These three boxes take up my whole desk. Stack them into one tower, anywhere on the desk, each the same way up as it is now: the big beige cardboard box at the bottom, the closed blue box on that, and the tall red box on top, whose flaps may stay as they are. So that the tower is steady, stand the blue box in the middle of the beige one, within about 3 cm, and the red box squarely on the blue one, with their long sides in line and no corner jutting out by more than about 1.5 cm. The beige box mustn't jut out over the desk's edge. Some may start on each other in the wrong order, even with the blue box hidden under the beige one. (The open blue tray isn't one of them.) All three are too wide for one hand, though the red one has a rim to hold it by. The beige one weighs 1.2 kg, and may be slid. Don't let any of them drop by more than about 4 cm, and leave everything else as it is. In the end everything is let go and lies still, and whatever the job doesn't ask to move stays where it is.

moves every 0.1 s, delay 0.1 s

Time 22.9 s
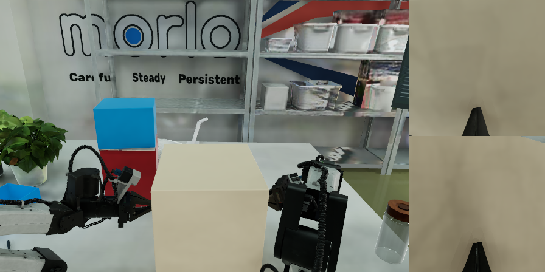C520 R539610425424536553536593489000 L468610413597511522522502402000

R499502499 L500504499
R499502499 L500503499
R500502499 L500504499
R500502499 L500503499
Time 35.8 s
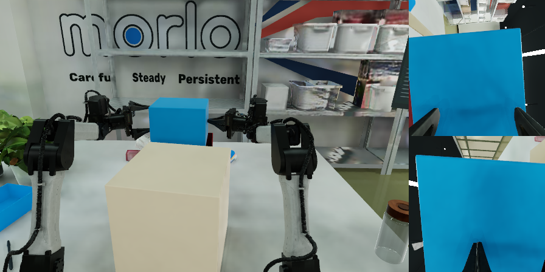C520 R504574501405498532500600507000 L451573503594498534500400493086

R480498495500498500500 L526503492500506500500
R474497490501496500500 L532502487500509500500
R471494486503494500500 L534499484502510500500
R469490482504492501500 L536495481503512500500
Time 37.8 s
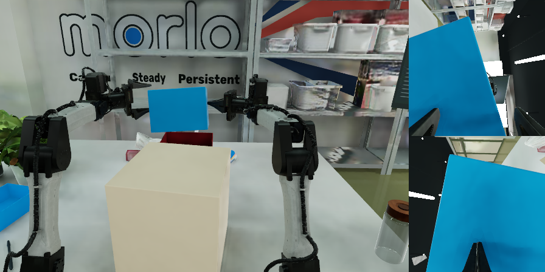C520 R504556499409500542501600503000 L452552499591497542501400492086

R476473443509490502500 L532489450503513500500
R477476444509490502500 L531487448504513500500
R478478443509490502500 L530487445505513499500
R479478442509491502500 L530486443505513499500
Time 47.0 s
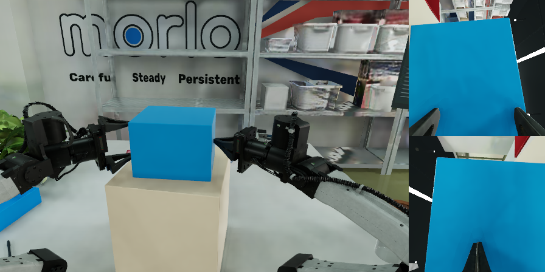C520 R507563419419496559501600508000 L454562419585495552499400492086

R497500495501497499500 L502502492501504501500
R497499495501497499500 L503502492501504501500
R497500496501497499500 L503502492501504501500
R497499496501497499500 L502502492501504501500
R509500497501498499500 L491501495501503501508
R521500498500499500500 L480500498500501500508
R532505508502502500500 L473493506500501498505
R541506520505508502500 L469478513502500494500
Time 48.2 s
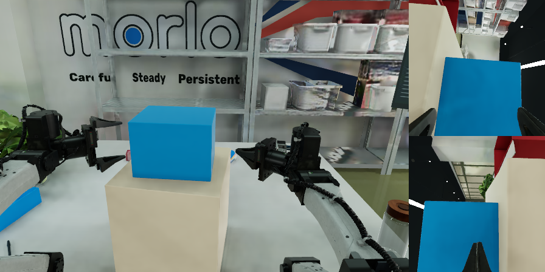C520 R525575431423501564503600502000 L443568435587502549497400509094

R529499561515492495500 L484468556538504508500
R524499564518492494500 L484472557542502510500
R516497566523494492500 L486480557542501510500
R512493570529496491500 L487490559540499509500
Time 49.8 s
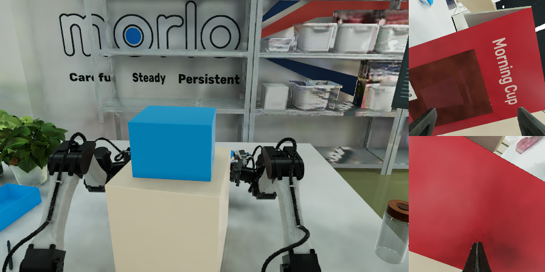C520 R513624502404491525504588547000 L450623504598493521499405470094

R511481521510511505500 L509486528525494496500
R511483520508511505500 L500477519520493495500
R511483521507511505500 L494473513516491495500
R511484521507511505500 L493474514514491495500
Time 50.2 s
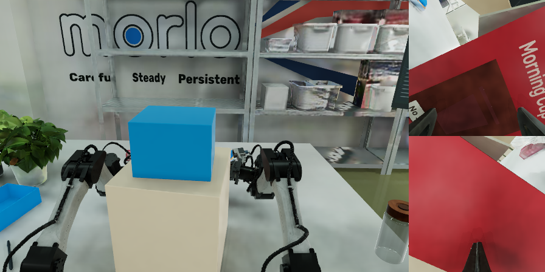C520 R513623503403489524504584553000 L455627508598490516497409458094

R511487520505511505500 L493478514512491496500
R509493517502510504500 L493479515511491496500
R508499513500508504500 L493481514510491496500
R507500510499506503500 L494485512508492496500
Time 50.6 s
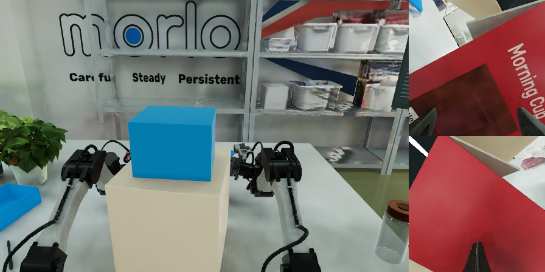C520 R513620506405486528505581558000 L455625509598488516497411454094

R505500507499504502500 L495491509505494497500
R503498504 L497495507503496498500
R500498501 L498499505501497499500
L499502503
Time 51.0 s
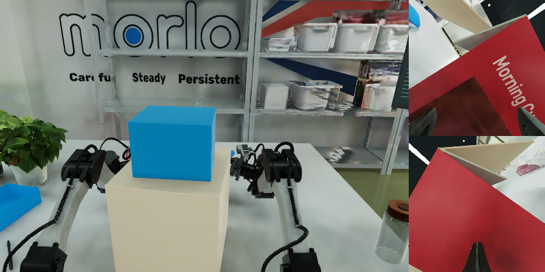C520 R515620509407484533506582557000 L454621511596484521497415448094

L499504501
L500505500
L500505499
L500505499
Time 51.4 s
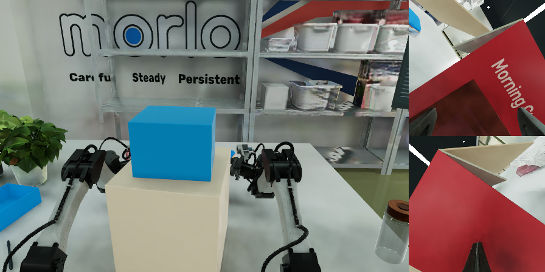C520 R515620509407484533506582557000 L454620512596483522497415447094

L500504499497501500500
L500504499
L500504499
L500503499
L500502499
L500502499
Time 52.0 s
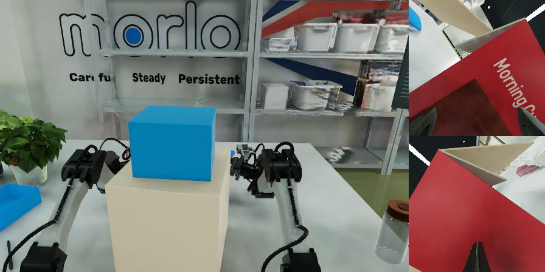C520 R515620509407484533506582557000 L454621512596483522497415447094

hold
hold
hold
hold
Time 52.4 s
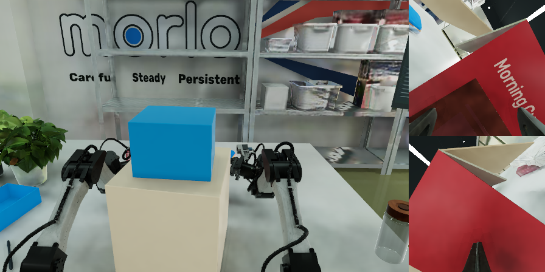C520 R515620509407484533506582557000 L454621512596483522497414449094

hold
R491499501 L508501500
R482499503 L517501501
R472500499500497499500 L528501497500502501500
R463501494500496499500 L537500493501504501500
R465501492501495499500 L539497490502505500500
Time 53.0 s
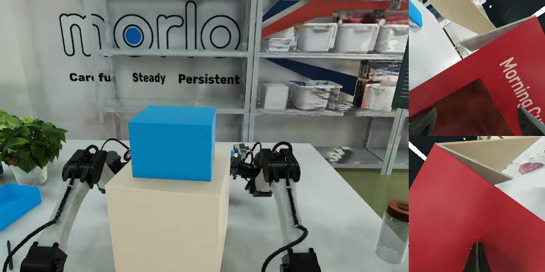C520 R511619508406484530504582557000 L457623512597485521497413450094

R471500491501496499500 L535493489504505500500
R472492491502496500500 L534484488505505500500
R472484490503496501500 L533477487505505499500
R472472489503497501500 L533464486505504499500
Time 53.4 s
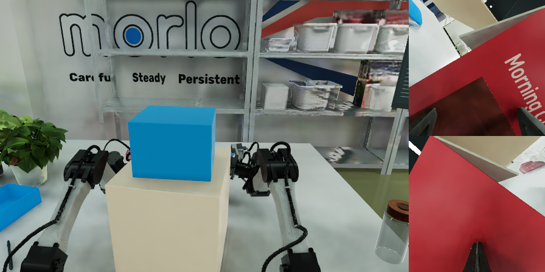C520 R510620509406484530505582557000 L458623512596485522497413451094

R472460488503497502500 L533452485505503498500
R472446486503498503500 L533438484506503498500
R472448484505497503500 L533439483508504499500
R471441480506496503500 L532430482510504498500
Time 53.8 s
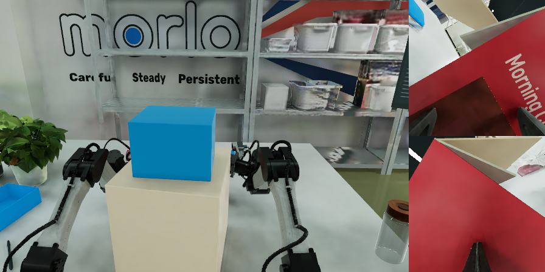C520 R510616511407484534505584555000 L458620512596484525497411454094

R470440477506496503500 L532428480509503498500
R470452477504495502500 L531440481508503498500
R470449475504495502500 L531435480508503498500
R470447473503495503500 L531433478508503498500
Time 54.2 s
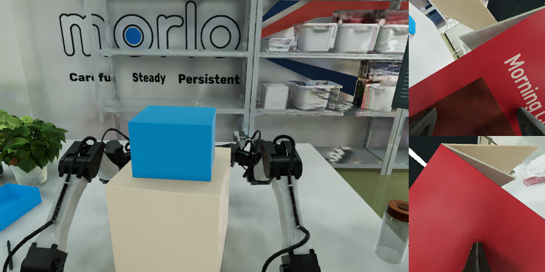C520 R511604511409481537505582557000 L459609512595482527497412453094

R470442471503495503500 L531428477507503498500
R470452472503494502500 L531437477508503498500
R470450470504494502500 L531435475508503498500
R470449470503495502500 L531435474507503498500
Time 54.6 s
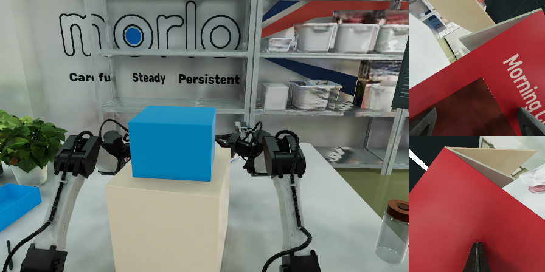C520 R511593510411478540505582557000 L459598512593480530497412452094

R470445470502495503500 L531432473506503498500
R470453470503494502500 L531439473508504499500
R470451468504494502500 L530436472508504499500
R470449469504494502500 L531435471508504499500
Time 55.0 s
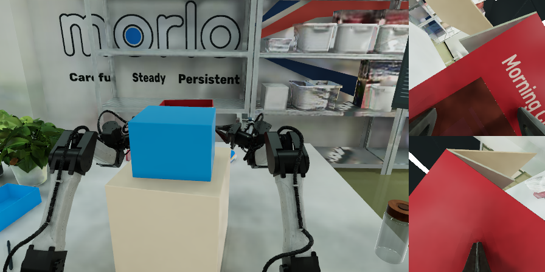C520 R511582509413476543505582556000 L458586511592479534497412453094

R470443468504494503500 L531429470508504499500
R470448468505494502500 L531435470509505499500
R470456469507493501500 L531443470511506500500
R470451469507493501500 L531439469512506500500
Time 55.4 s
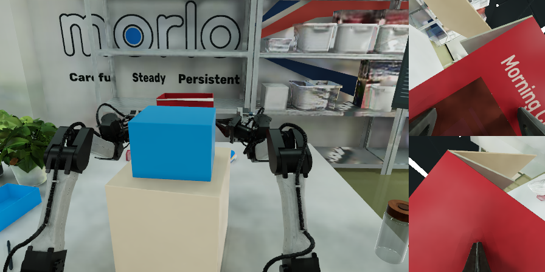C520 R511575508415475546504584554000 L458579511590478538497411455094

R470444468507493502500 L532432467511505499500
R471445467508493502500 L532433466512506500500
R471448465510492501500 L532436465514507500500
R471456465511491501500 L532445465515508501500
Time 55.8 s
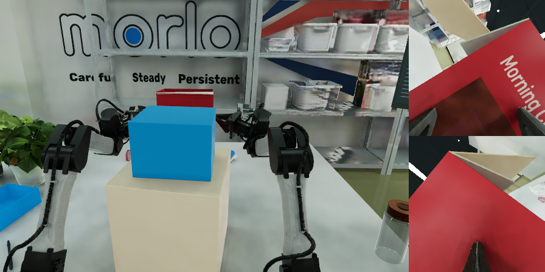C520 R511569508416474548504585552000 L458574511589478541497410457094

R471453465509492501500 L532442465514507500500
R471458466509492501500 L531446466513507501500
R470458466509492501500 L531446465513508501500
R470459465511491500500 L532447463515508501500
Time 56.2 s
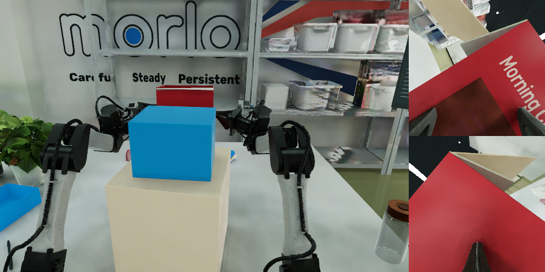C520 R511568509417474549504586551000 L458572512588478542498409458094

R471449463510492501500 L532437461515508500500
R471451463510491501500 L532440461515508501500
R471453463511491501500 L532441461515508501500
R471457463511491500500 L532446461515509501500
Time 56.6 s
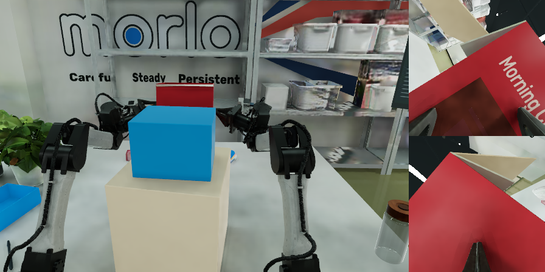C520 R511564508417474550504586552000 L458568512587478543498409458094

R471452462510492501500 L532441460515508501500
R471455462510491501500 L532443461514508501500
R471456462510491501500 L532444460515508501500
R471459462511491500500 L532447459515509501500
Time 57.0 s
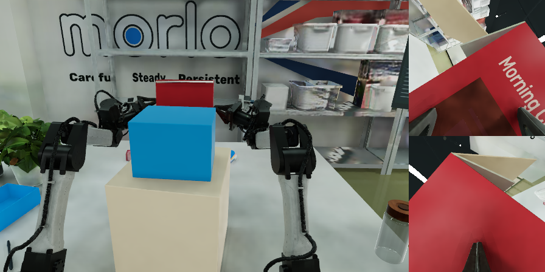C520 R511562508418473551504586551000 L458566512587477544498409458094

R471452461510492501500 L532440458515508501500
R471454462510491501500 L532442458515509501500
R471455461511491500500 L532443458515509501500
R471458461511491500500 L532447458516509501500
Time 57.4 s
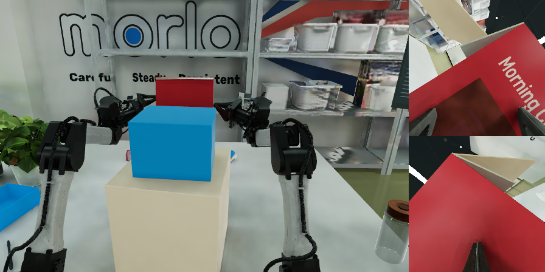C520 R510559508419472551503586552000 L458563511586477545498409458094

R472463462510491500500 L532452459515510502500
R472455460510491501500 L532444457514509501500
R472456460511491500500 L532444457514509501500
R472459462511491500500 L531448457514509501500
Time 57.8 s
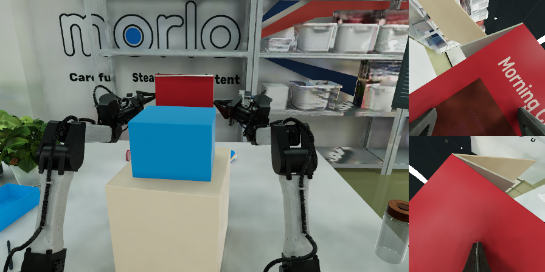C520 R510554506419471551503585553000 L458558510585475546497410457094

R473460463509492500500 L531449457513509502500
R473463464506492500500 L531451459510508502500
R473460463505493500500 L531449458509507501500
R473456460505493501500 L530446454509507501500
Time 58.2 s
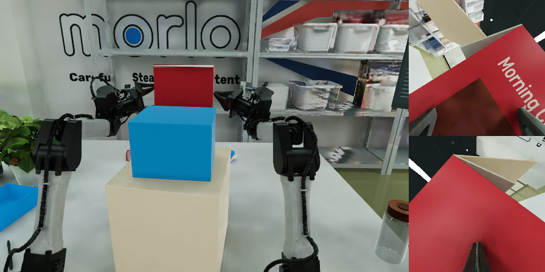C520 R510547504420468551503583556000 L458551508584473546497411454094

R473463462506492500500 L530453456510508502500
R473465462505492500500 L530453455510508502500
R473467462504492500500 L530456455508508502500
R473466461503492500500 L530456454507508502500
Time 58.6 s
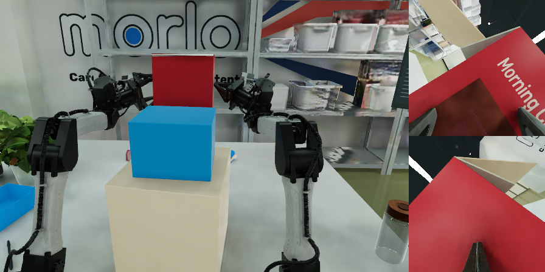C520 R510538500422465553502582557000 L458542505583471548497412453094

R473463458504492500500 L530452451508508502500
R473460455504492500500 L529449448509508502500
R474460454504492500500 L529450447509509502500
R474462455504493499500 L529451447508509502500
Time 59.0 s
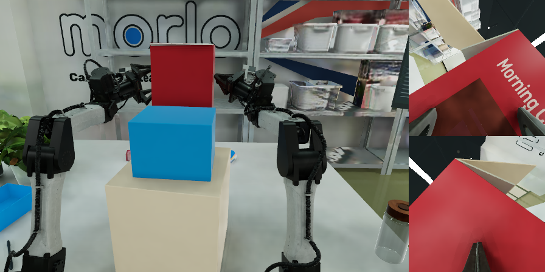C520 R510528494425463555501582557000 L457532500580469552497412453094

R474464457503493499500 L530454448508509502500
R474467459503493499500 L529456449507508502500
R474469459503492499500 L529458449506508503500
R474470459502492498500 L528458449506508503500
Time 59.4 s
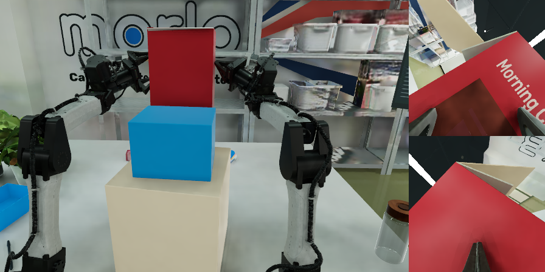C520 R510517488429459557500581558000 L457521494577466553496413451094

R474470459502492498500 L528458448506508503500
R474470459502492497500 L528459448505509503500
R474472459502492497500 L528460447505510504500
R474474459501491496500 L527462447505510505500
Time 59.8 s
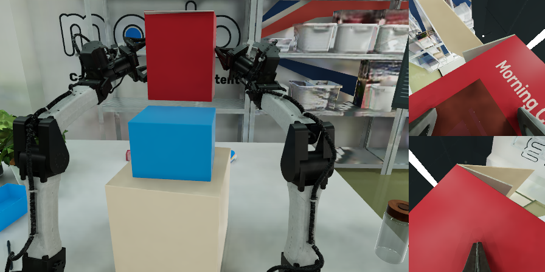C520 R510507483432456559500580559000 L457510489575464556495413450094

R474479459500491495500 L527468445504511505500
R474484458499490495500 L527473444503511506500
R475493457499490494500 L527481441503512507500
R474499455499489493500 L527486439503513507500
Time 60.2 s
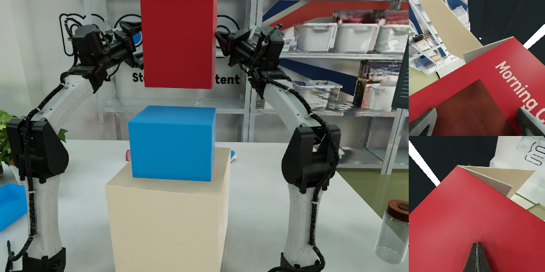C520 R509495473434454559499579561000 L456498480573462557495414449094

R475505453499489493500 L526493436503514508500
R475510453498489492500 L525499435503515508500
R475518455497488491500 L525506437502515509500
R475524460496489490500 L524511441501515510500
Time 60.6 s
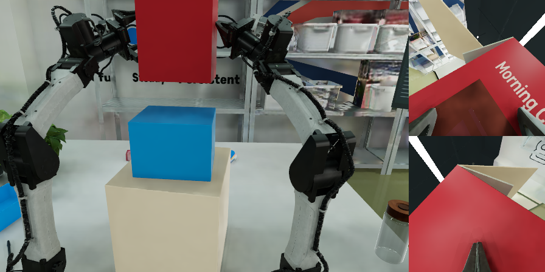C520 R509489456433452556497578563000 L456492465574460554493415447094

R475529465495489489500 L523515444501515510500
R474532468494490489500 L522518445500515511500
R475533469493490488500 L521519444500515511500
R475534469493491488500 L521519444500515511500
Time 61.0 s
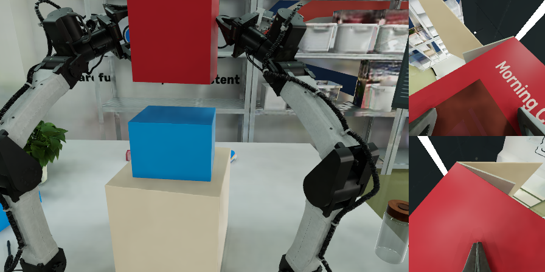C520 R508488442430453554496577563000 L456491452576460551492416447094

R474537470493491487500 L521522444500515512500
R473541473493492487500 L519525447499514512500
R473555487492493486500 L518539459499513512500
R473565499492494486500 L517551471498512512500
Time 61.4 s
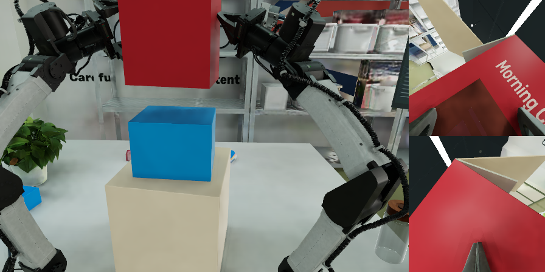C520 R508488421426453547493576565000 L456492433581461545490417446094

R474570515492496487500 L516556487498511511500
R474566521493496488500 L515547492501511509500
R475549519495495490500 L516531492504511507500
R476541517497495491500 L516526492504511507500
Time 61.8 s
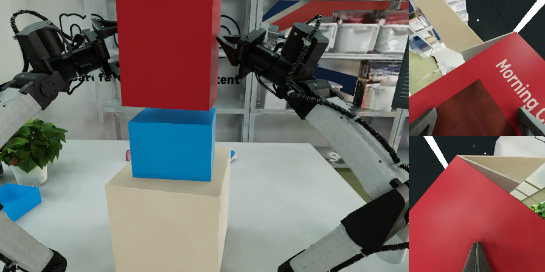C520 R508501421424460552498580560000 L456504431582467547493413451094

R477538516497495492500 L515524491503510507500
R482531515498496493500 L511518493503508507500
R487520516498498494500 L507510496503506506500
R489515515499498495500 L504506496504505505500
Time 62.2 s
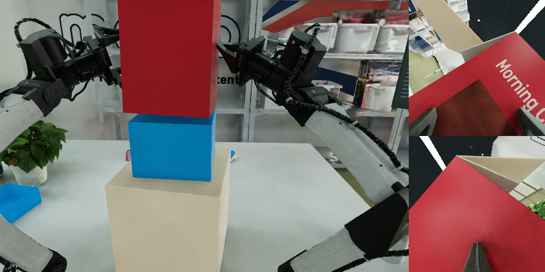C520 R508503422425460553499580560000 L456507432583468546494413450094

R491514514500499495500 L502505498503503504500
R492512514500499496500 L499503499503502503500
R493512514500500496500 L499502499503501503500
R492512514500500497500 L499502499503501503500
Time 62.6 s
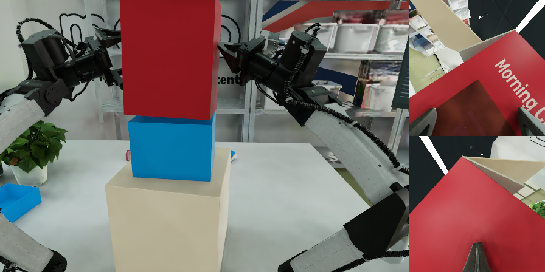C520 R509504423425460553500580560000 L457508433584470545495413451094

R492512513499500497500 L500501497503501502500
R492512513499500497500 L499500496504501502500
R492512513499500497500 L499500496503501502500
R492512513499500497500 L499500496503501502500
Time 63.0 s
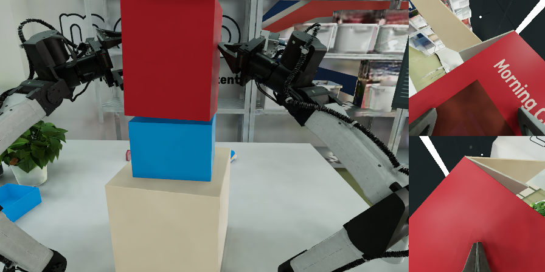C520 R509504423425460553500580560000 L456509433584470545495413451094

R492511513499500497500 L500499496503501501500
R492511512499500497500 L500499496
R492512510499499497500 L500499496
R493511507498498497500 L501499496
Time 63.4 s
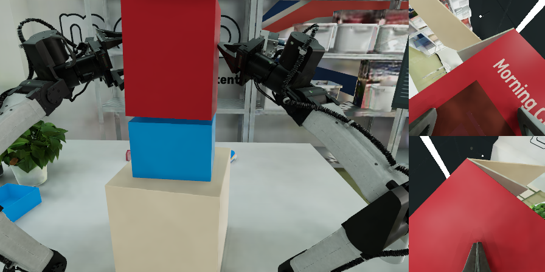C520 R509504425426459553501579562000 L456509433584470545496413450094

R493511505497498497500 L501499496
R493510504497498497500 L501499496
R494510503497498497500 L501499497
R494509503497498497500 L501500499
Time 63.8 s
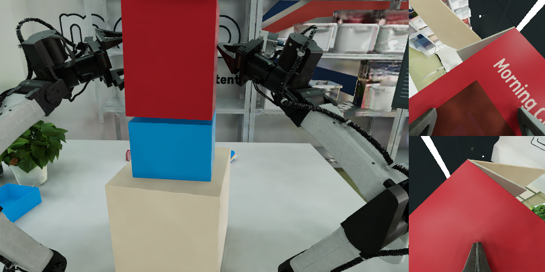C520 R509504425426459553501578562000 L456509433584470545496414449094

R494509502497498497500 L502499499
R494509502496498497500
R494509502496498497500 L502499499
R494509502496498497500 L501499499
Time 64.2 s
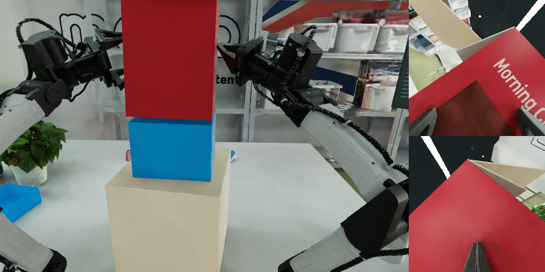C520 R509504425426459553501578562000 L456509433584470545496414449094

R494509502496498497500 L502500499
R494509502496498497500 L502499499
R494509502496498497500 L502500499
R494509502496498497500 L502499499
R494509502496498497500 L502499499
R498507497498499499540 L499502495
R503504492500500500540 L497504492500500500500
R511505491500500500540 L486503491
R518505491498500499540 L475500492
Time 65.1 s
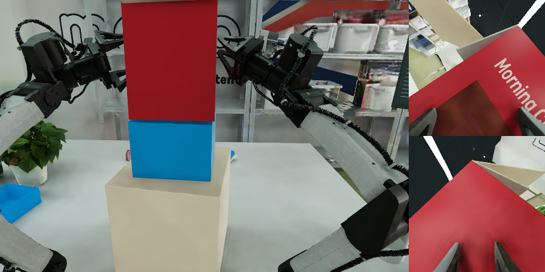C520 R508504425426458552501577563043 L456510432585470544497415448094

R529500490498500500540 L464498491
R538493488499502503528 L458494489498499496500
R536488483501501505512 L465491486499500496500
R536483475503500506500 L473489482499501496500
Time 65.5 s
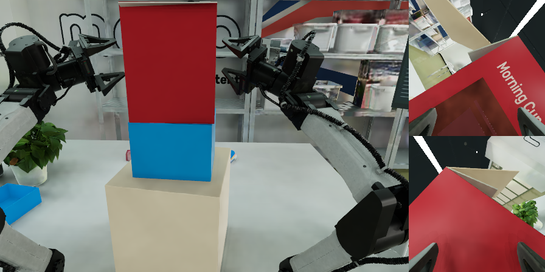C520 R514511430423467555506582557094 L443512430585472545500415448094

R534477472505499507500 L478489483499502496500
R533475472507500507500 L480491486498501495500
R527475470508499507500 L481491490498500494500
R518475470508499506500 L487489492498499494500
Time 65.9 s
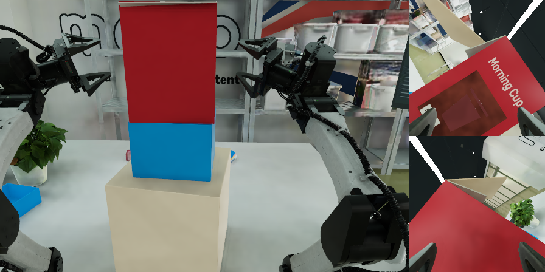C520 R523512430423467555505583555094 L437512427587473542499415448094

R514475469508500505500 L492488494499499494500
R513474470509501505500 L494488497499498493500
R515476473509502505500 L493489501498497492500
R515477475508503505500 L492490504497495492500
